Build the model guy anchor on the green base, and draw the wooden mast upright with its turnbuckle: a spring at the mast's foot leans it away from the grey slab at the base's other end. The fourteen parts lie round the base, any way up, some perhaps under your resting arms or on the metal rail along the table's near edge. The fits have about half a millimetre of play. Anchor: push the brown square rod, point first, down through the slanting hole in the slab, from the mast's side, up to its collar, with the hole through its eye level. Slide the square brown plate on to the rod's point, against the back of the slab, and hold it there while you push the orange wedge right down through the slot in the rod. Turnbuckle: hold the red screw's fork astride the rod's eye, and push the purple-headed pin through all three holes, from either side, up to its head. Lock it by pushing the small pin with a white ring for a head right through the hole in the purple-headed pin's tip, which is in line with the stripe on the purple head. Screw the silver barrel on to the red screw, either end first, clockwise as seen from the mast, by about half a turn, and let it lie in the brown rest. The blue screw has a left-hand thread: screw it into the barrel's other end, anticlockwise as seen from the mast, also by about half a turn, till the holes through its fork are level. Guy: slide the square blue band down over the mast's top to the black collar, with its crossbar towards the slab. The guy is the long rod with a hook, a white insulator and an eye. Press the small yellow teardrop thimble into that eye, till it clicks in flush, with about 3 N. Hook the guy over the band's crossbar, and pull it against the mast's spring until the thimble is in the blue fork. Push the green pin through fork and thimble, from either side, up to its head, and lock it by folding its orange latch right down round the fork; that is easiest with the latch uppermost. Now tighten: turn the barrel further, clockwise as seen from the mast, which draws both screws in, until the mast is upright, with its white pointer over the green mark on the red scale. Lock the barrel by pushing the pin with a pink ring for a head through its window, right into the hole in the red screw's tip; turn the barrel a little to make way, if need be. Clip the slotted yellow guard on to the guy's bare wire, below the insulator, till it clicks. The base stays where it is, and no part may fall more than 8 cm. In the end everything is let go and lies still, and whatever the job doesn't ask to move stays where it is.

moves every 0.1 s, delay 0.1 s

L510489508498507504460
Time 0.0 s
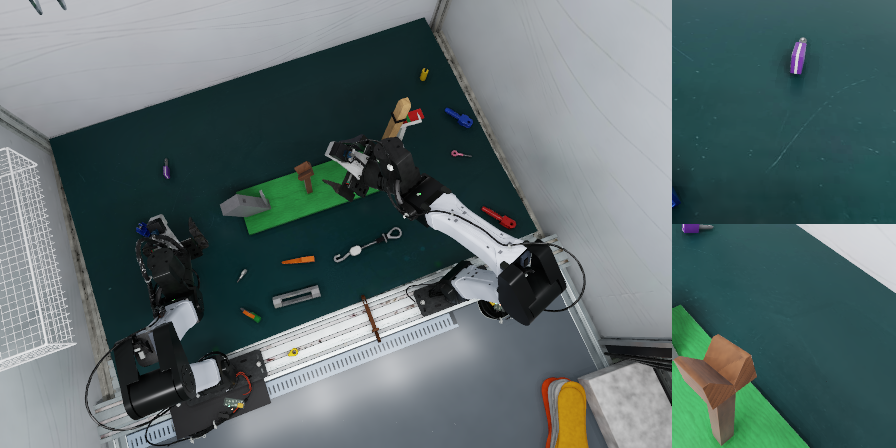C576 R494726343423548543541484590092 L394757312465542584592496540091

L519478515496514507460
L529467520495520510460
L535459522496523512479
L539466515494524513489
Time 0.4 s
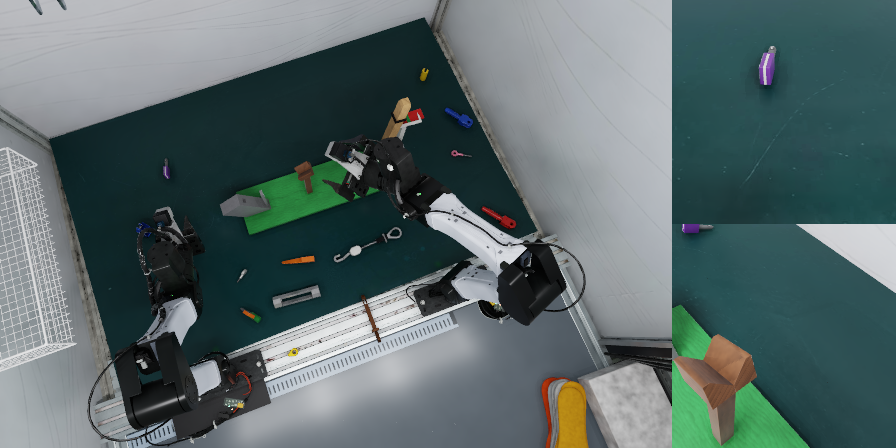C576 R494726343423548543541484590092 L399751316473543586596503529037

L542477508491524512500
L543484502489524512500
L544484500489524512500
L545484497490524513500
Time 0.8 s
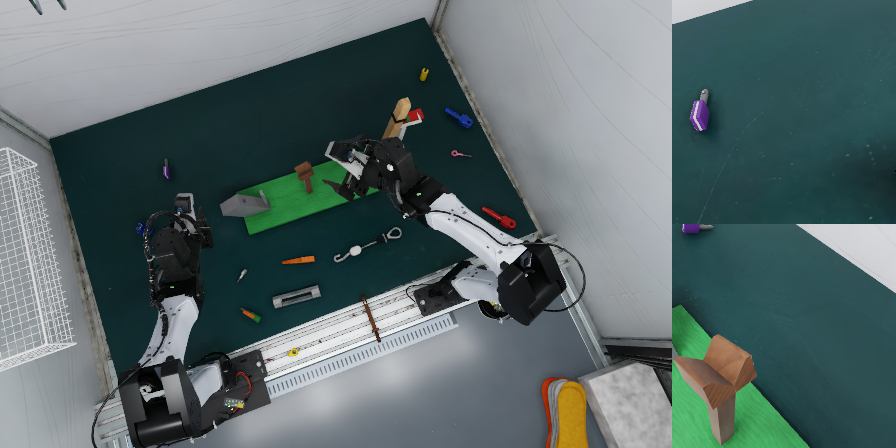C576 R494726343423548543541484590092 L412744320488547587599515505032

L545484494491524513500
L544487491491525513500
L543488489492524512500
L543490487492524512500
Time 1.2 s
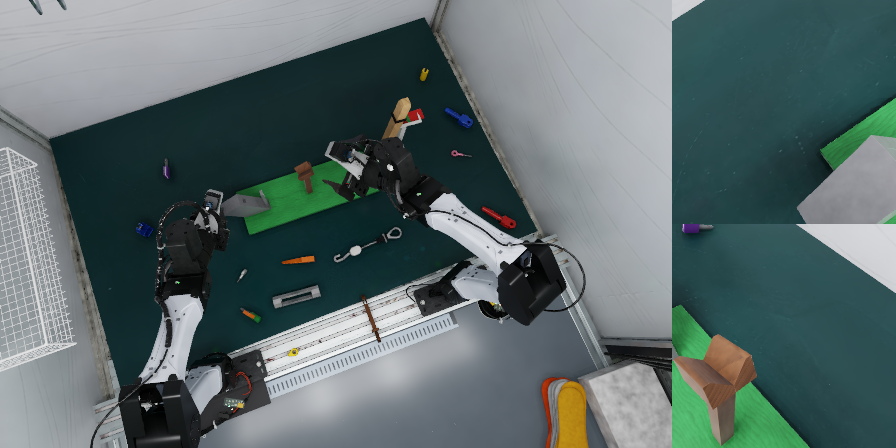C576 R494726343423548543541484590092 L426740319503555583594526479032

L543490484492524512500
L542491483493525512500
L540491481493524512500
L539492480494524511500
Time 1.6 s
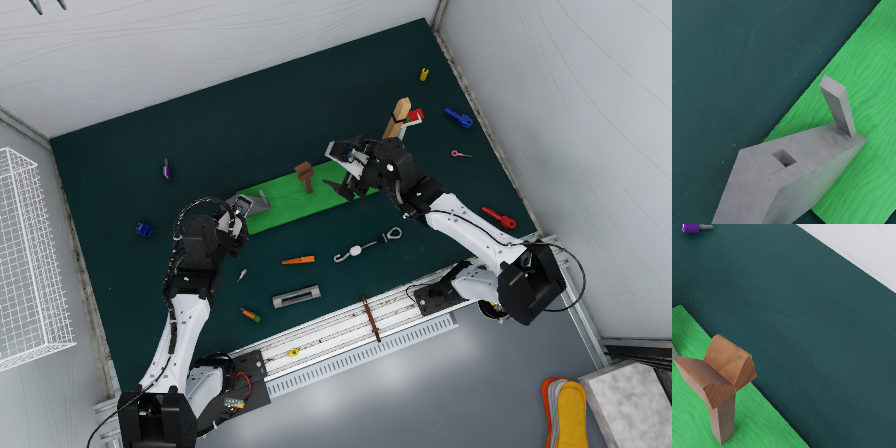C576 R494726343423548543541484590092 L440740316516564576583534455032

L539493478494524511500
L537493477494524511500
L537494476494525511500
L535495476494525511500
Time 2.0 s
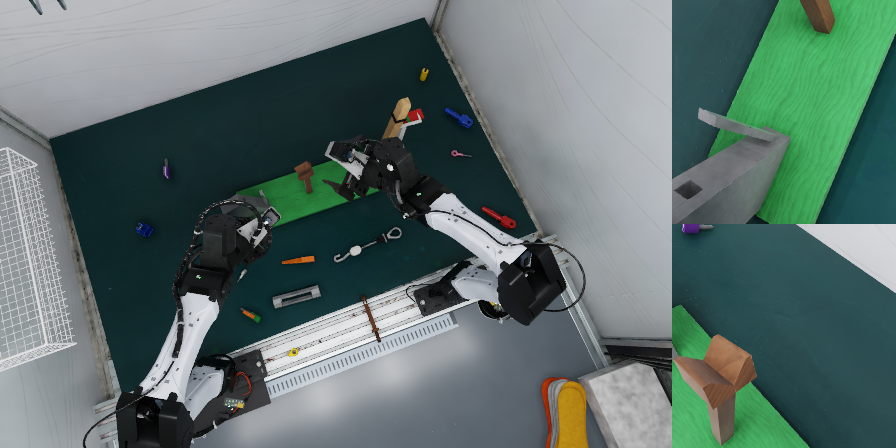C576 R494726343423548543541484590092 L452740310525572565565538434032

L534497475494524511500
L532501474493524511500
L531504473493524512500
L529505473493524512500
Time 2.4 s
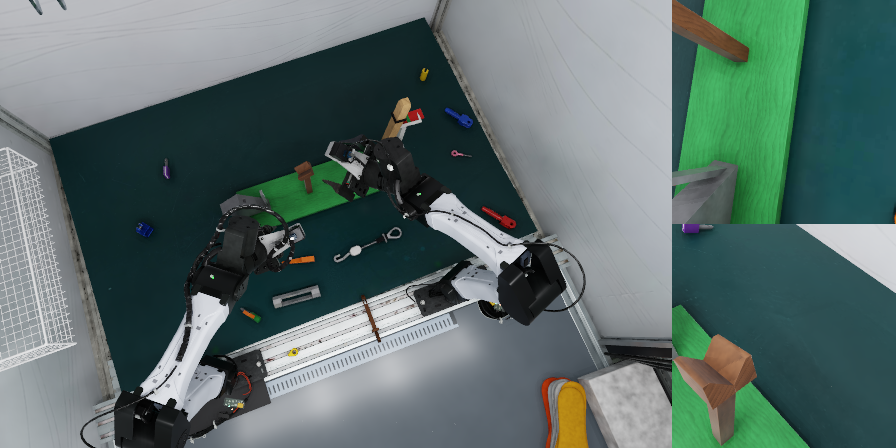C576 R494726343423548543541484590092 L464740303532578554541540418032

L528504472493524512500
L526503473494523512500
L524503473494523512500
L523504472494523512500
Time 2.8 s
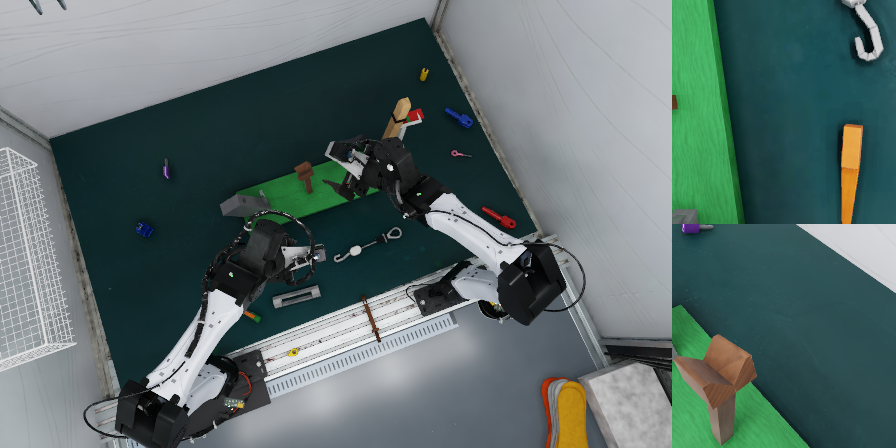C576 R494726343423548543541484590092 L474742295535585540515537408032

L522504472494524512500
L521504471495524512500
L521504471495524512500
L521504471495524512500
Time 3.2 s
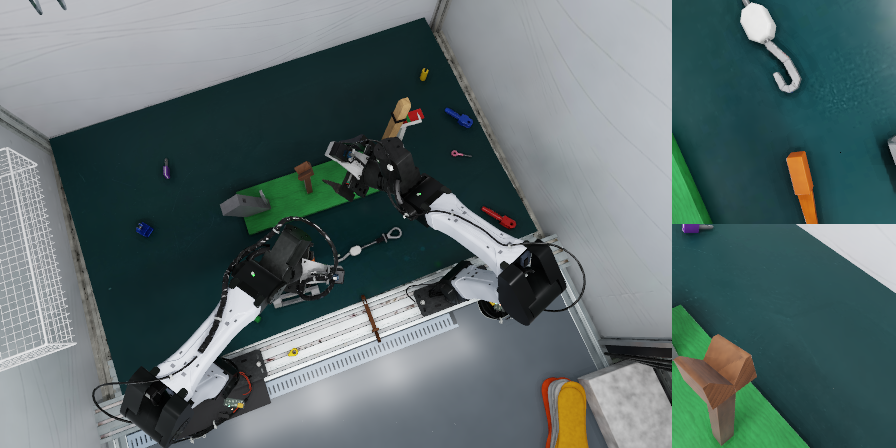C576 R494726343423548543541484590092 L483744286534590527488533406032

L520504471495524512500
L520504471495524512500
L519504471495524512500
L519505471496524512500
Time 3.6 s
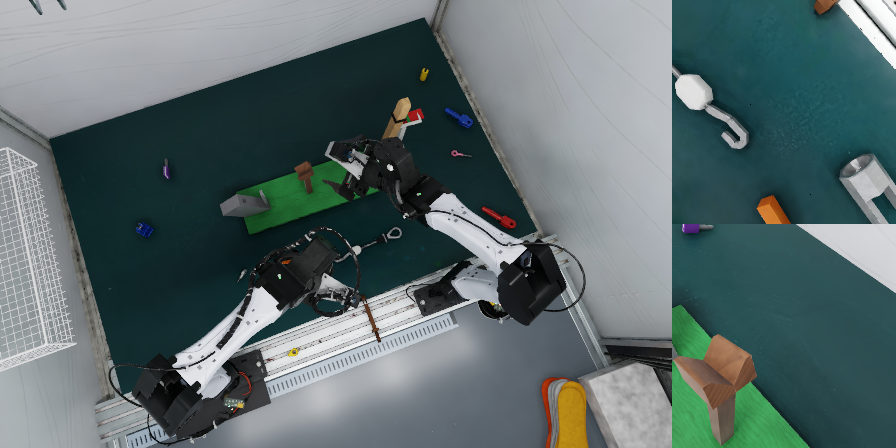C576 R494726343423548543541484590092 L492746278529594515461527412032

L519505470496524512500
L520505469496524512500
L521505470496524512500
L522506469496524512500
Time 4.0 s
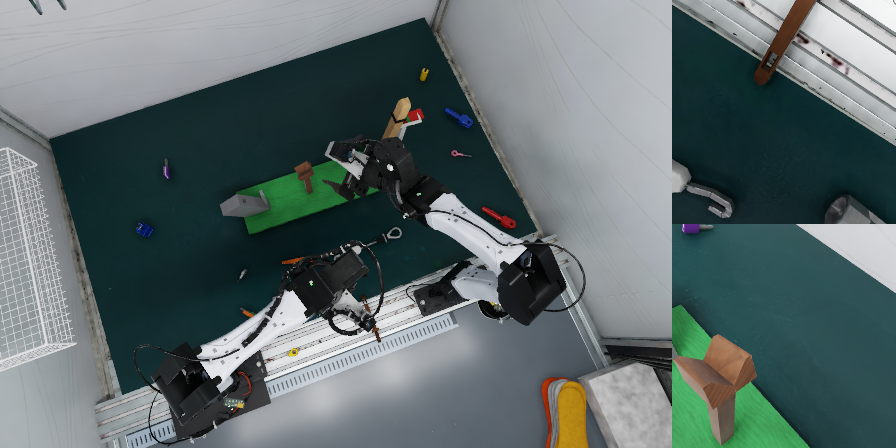C576 R494726343423548543541484590092 L501748269523597506438519424032

L522507468496524512500
L522508468496524511500
L520508470496522510500
L515506476497518509500
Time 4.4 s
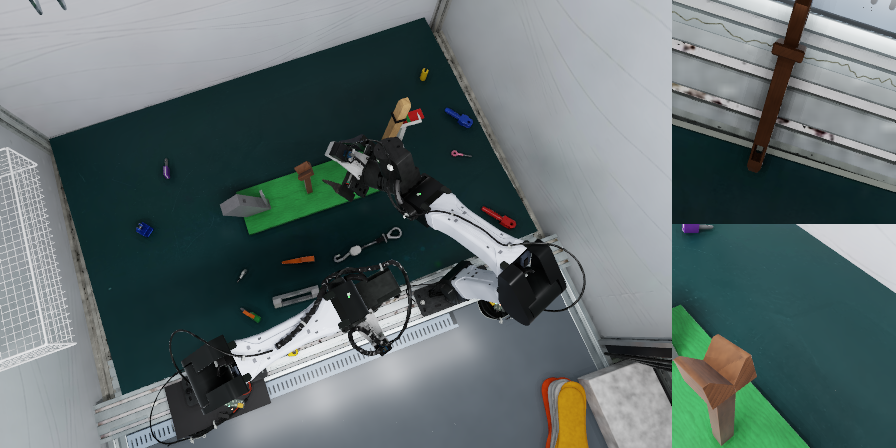C576 R494726343423548543541484590092 L512751260515599500419512442032

L511505480497514508500
L508504483498511507500
L505503485498509506500
L503503486497508506500
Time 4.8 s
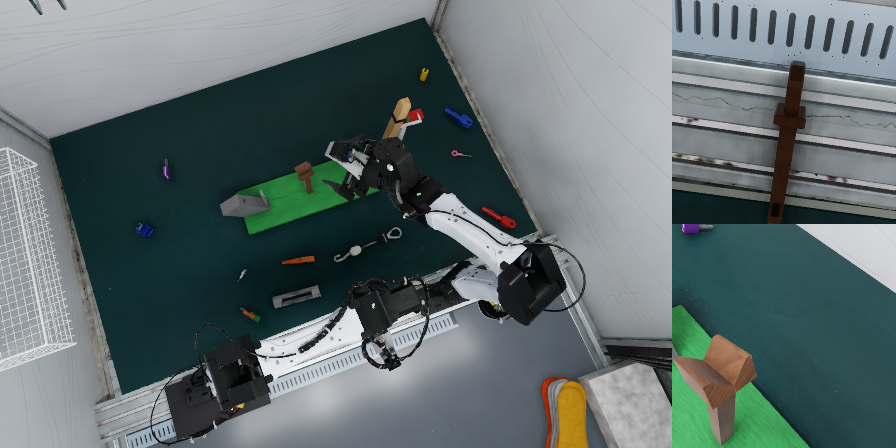C576 R494726343423548543541484590092 L519753254511599497411508455032

L502502488497507505500
L500501491498505505500
L499501490498504505500
L499501490497504505500
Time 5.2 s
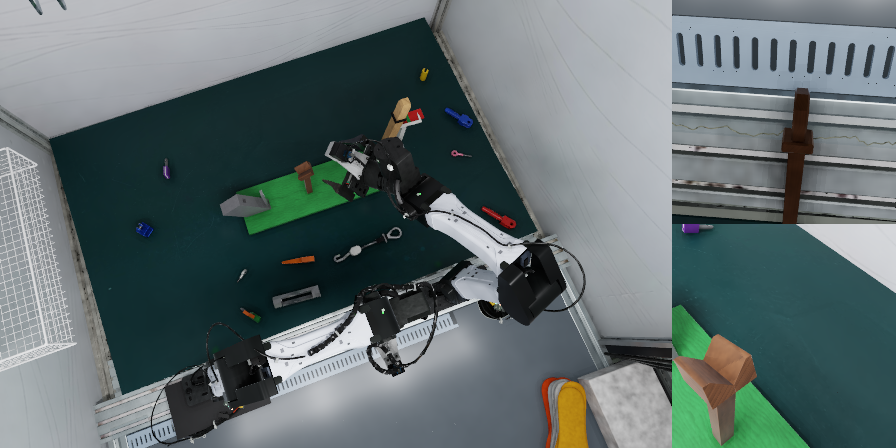C576 R494726343423548543541484590092 L521754252510599496409507460032

L500502490497505505500
L500502490497505505500
L497502491498504505500
L495501492498503505500
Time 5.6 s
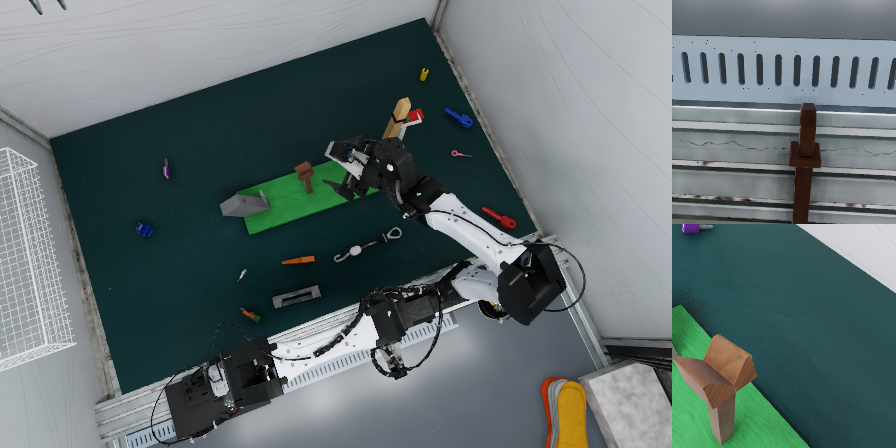C576 R494726343423548543541484590092 L523755250509600496407506463032

L494500494498502504500
L493500495498501504500
L493500496498501504500
L494500496498501504500
L494500495498501504500
L494500496498501504500
L494500496498501504500
L493500496498501504500
L494500495498501504500
L494500496498501504500
L493500496498501504500
L494500496498501504500
L494500495498501504500
L493500496498501504500
L494500496498501504500
L494500496498501504500
L494500496498501504500
L494500496498501504500
L493500496498501504500
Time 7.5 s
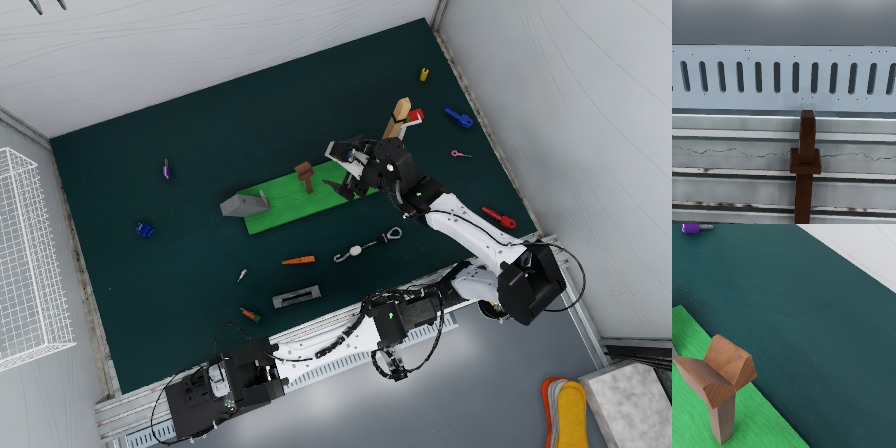C576 R494726343423548543541484590092 L523755250508600495407506465032

L494500496498500504500
L495500496498500503500
L497500497
L498500497
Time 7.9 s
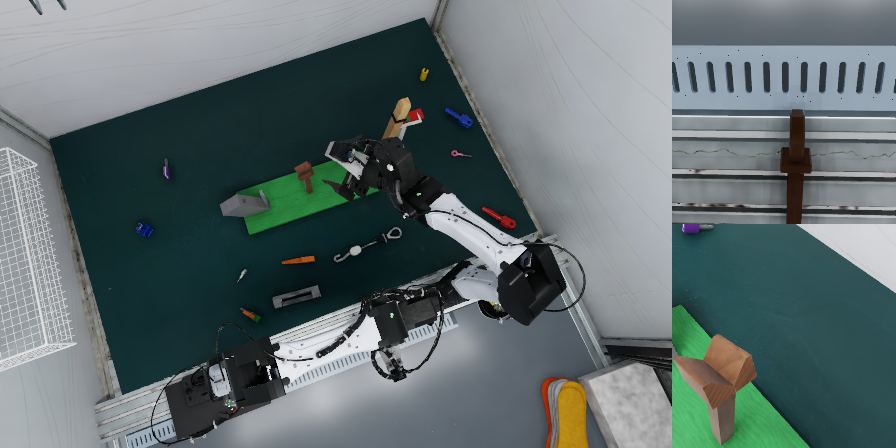C576 R494726343423548543541484590092 L523755249506600495406504465032

L498500497
L498500497
L498500497
L498500497
L498500497
L499509492
L501517487
L501524483
L501528482499500501500
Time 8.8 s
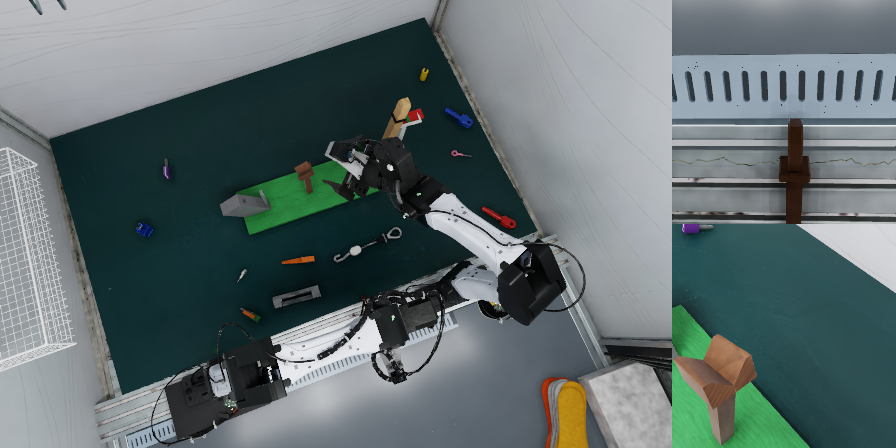C576 R494726343423548543541484590092 L523757247505600494406503466032

L501524487
L502519493
L502517497
L501516498
